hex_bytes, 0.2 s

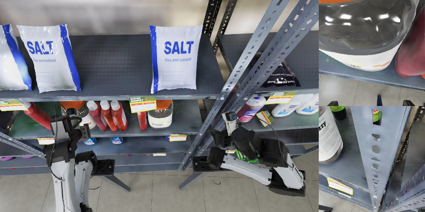R 280 696 308, -33 57 76, 92 2 39, 80. L -364 747 323, -17 74 65, 98 6 20, 63. Camera 1302, 1 86 52, 100 -2 0

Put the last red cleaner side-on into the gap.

8008008008008008002277C272984B85B7DF7C44E3
